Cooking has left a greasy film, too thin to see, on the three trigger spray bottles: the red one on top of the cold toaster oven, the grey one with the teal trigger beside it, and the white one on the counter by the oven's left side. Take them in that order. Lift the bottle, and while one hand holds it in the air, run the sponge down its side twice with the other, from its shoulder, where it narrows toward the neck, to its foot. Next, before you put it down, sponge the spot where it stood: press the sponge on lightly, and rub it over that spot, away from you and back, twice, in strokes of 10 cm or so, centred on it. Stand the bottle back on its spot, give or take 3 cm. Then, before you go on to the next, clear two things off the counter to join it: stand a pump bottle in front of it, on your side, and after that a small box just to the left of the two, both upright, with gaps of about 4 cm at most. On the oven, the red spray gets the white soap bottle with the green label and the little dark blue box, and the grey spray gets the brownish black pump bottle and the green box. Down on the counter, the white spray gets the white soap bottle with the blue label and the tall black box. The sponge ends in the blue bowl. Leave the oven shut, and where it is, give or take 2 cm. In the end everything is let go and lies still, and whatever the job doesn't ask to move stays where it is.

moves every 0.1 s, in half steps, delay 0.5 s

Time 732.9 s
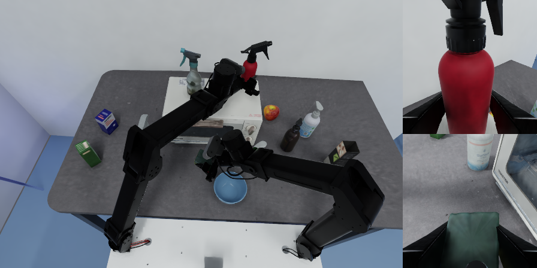C556 R497688349427560532540499592051 L540639413565516574575501434048

R543456472508512520490 L491500455502522501490
R537458478509510518490 L493500459500520500490
R541460484506508514490 L492500458500522500490
R552456485505506512490 L489502454499524502490
R556454481505502512490 L489502450501526503490
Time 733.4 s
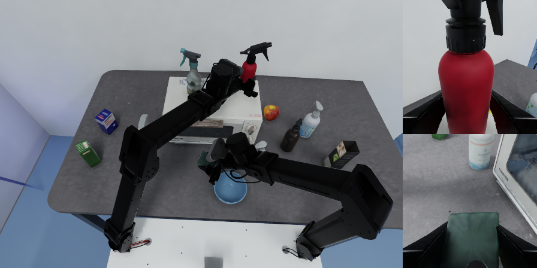C556 R501686345425557535542500591051 L539638409570516570571501429048

R537474484503500508490 L495502464502520501490
R538476490500496504490 L493504463500520500490
R551466492501496503490 L490506457499522502490
R559454489503494504490 L488502447499526502490
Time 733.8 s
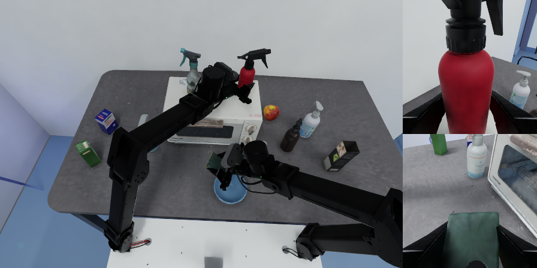C556 R510677341422546541546499589051 L536638401579516559560501420048

R537468492503494504490 L494502462499518502490
R535468493503494504490 L493508463499518502490
R546458498502494505490 L489512454496522503490
R554444500504492506490 L486506446496528503490
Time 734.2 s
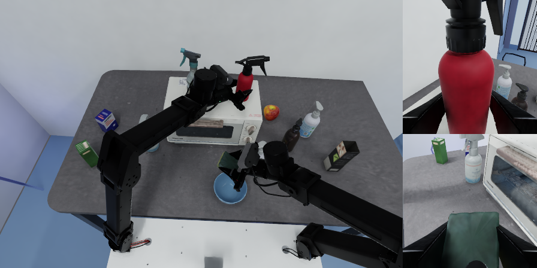C556 R519671338419542542546500589051 L535637394586516548548502413048

R534464494503492504490 L492504463499520502490
R528464498501492503490 L493508461498520504490
R536450509502492505490 L489512454496522503490
R543438512504490506490 L487508445496526503490
